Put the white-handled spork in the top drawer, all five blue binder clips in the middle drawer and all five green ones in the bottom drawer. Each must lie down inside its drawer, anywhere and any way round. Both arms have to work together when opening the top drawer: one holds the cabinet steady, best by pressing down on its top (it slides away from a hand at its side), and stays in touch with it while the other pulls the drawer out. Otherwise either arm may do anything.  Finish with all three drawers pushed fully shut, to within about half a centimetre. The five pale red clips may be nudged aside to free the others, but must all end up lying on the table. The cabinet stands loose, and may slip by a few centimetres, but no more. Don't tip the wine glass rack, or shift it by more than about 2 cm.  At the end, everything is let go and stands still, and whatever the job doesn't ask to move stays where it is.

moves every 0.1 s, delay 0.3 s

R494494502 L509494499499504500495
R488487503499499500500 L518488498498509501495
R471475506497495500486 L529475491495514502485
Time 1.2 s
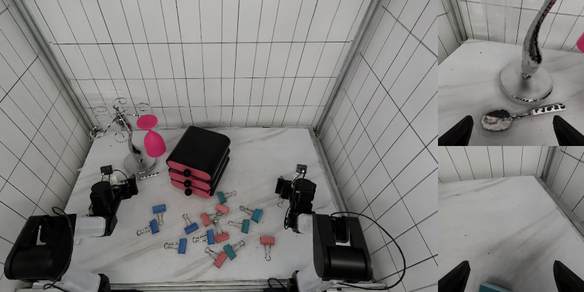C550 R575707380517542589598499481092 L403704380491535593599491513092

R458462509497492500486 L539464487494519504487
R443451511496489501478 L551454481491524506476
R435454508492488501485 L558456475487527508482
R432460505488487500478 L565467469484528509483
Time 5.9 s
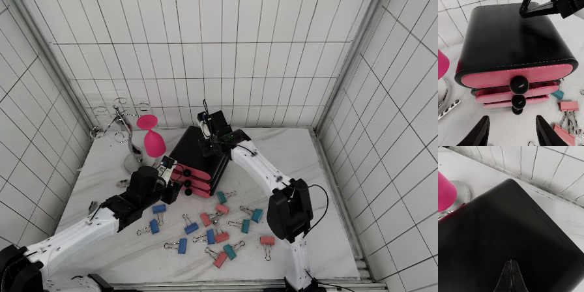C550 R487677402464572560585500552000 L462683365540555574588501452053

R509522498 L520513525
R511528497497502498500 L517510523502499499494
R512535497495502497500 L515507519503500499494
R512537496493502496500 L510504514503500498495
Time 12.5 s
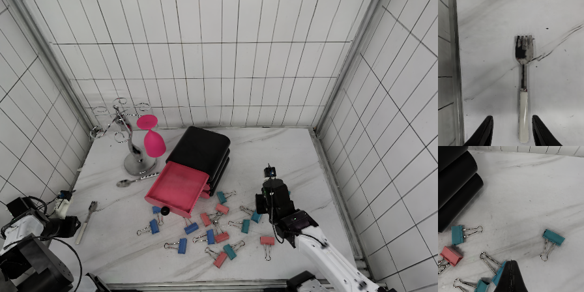C550 R540691356494565576600499510000 L367713336499590544600504494045

R498499500 L511508494498501495500
R498499500 L511508494498501495500
R498499500 L511508493498502495500
R498499500 L511508493498502495500
R498499500 L510508493497501496500
R498499500 L509508493497501496500
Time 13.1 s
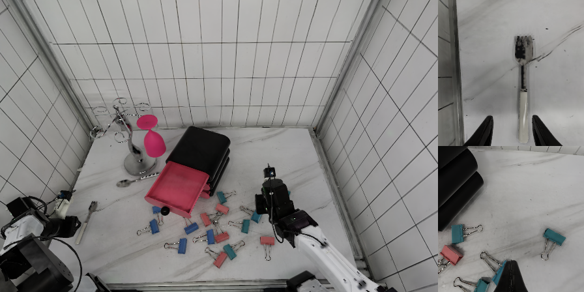C550 R540691356493565576599499510000 L367713336499590545600504494045

L509508493497501496500
R499498500 L509508493497501496500
R499498500 L509508493497501496500
R499498501 L509508493497501496500
R499497501 L508508493497501496500
R499497501 L507506495498501497500
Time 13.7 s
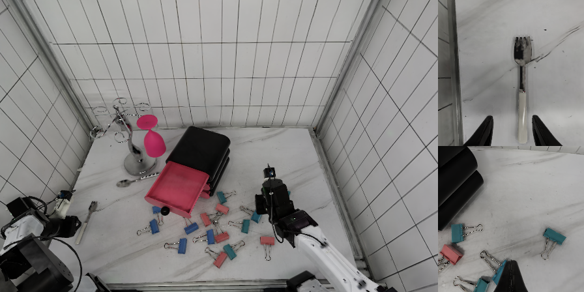C550 R540692356493566575599499510000 L367713336500589545600503493045

R498497501 L504504497
R499497501 L502503498
R499497501 L502502499
R499497501 L501502499
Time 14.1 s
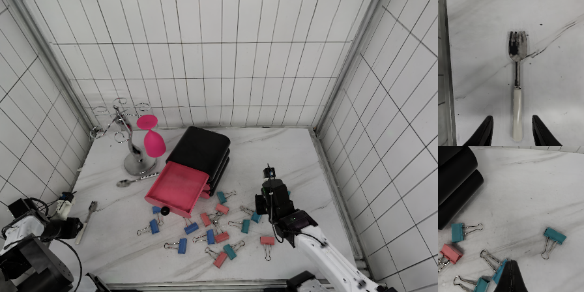C550 R540692356493566575599499510000 L369714335503590543600500493045

R499497501 L501502499
R499497501 L501502499
R499497501 L501502499
R499497501 L501502499
R499497501 L501502499
R499498501 L501502499
L501502499
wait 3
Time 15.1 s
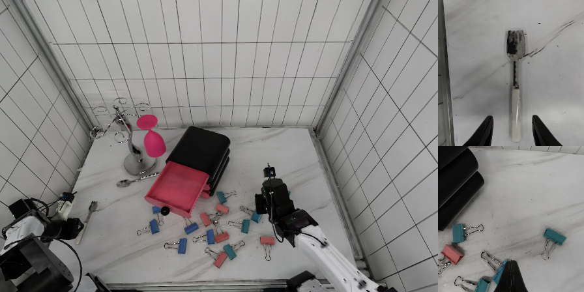C550 R540691356493566575599499510000 L370715335503590543600500493045

hold
L500508502499500500500
L500514503498500501500
L501520506498500502495
L499521508499499503495
L497519510501499504493
L494517510501498504495
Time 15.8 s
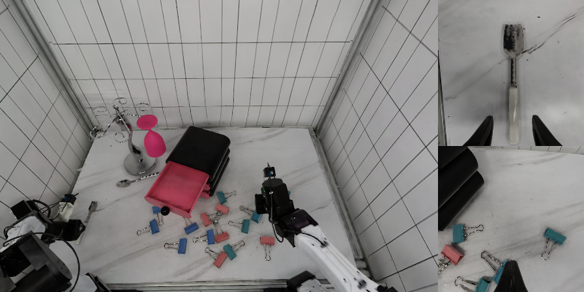C550 R540691356493566575599499510000 L371718334505591541600498492044

L493513510502498505494
L493509509502498504500
L497510505501498502500
L500510502
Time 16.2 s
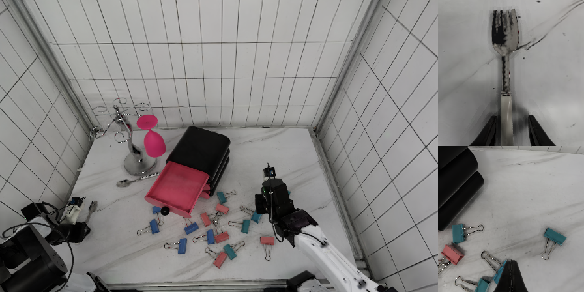C550 R540691356493566575599499510000 L372725335506591540600497491035

L501510501
L502509498
L503509496497499499467
L503509495497499499467
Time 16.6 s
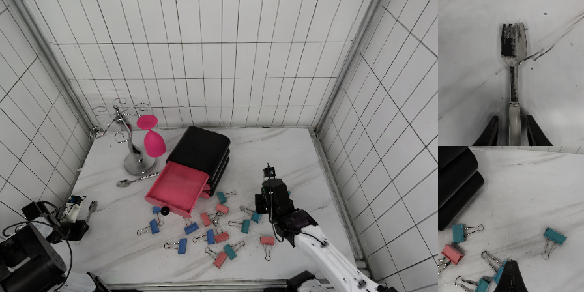C550 R540691356493566575599499510000 L370725338503590544600501491032

L503510494496499499488
L504509494496499499488
L504509494496499499488
L503510494496499499490
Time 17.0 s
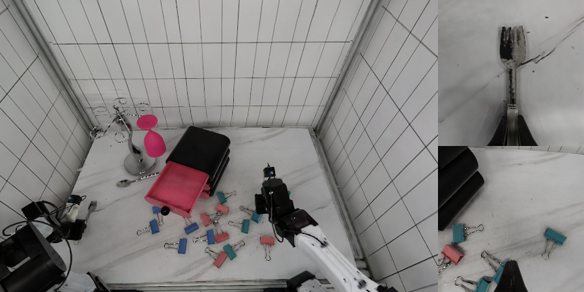C550 R540691356493566575599499510000 L370725339503589545600501491012

L503498495496499499490
L502487495496499499490
L509471496497502498490
L514455498500505498490
L524437499502510499490
L534428497503515499490
L549425491501521497490
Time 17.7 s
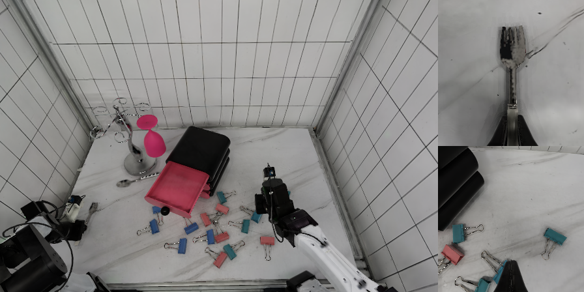C550 R540691356493566575599499510000 L372722337506590542600497490012

L559426484499524495490
L566428479497526494490
L568429476496527494490
L569435477495527494490
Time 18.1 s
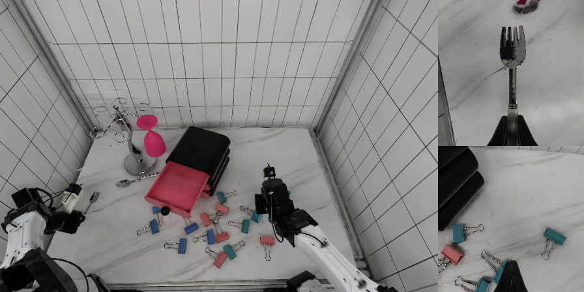C550 R540691356493566575599499510000 L381701337512589545597500475012

L569440479495526495490
L571459491493525495490
L571475503490522495490
L570493519490520497490
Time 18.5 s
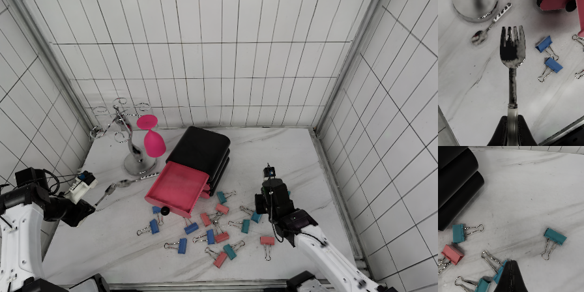C550 R540691356493566575599499510000 L400679335527588538585497448012

L568502530492517500490
L573499543500517498490
L579493555507518495490
L572492549506516495490
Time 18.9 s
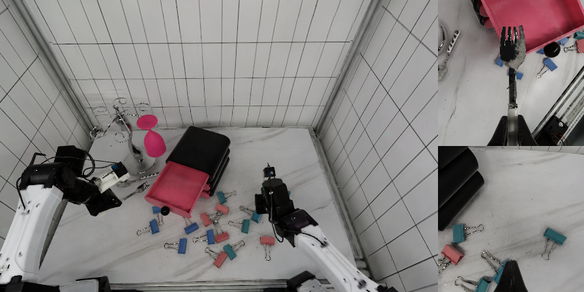C550 R540691356493566575599499510000 L425672337540590518563487424012

L566494537501516496490
L547494522500512497490
L534493513500509497490
L517492504501505498490
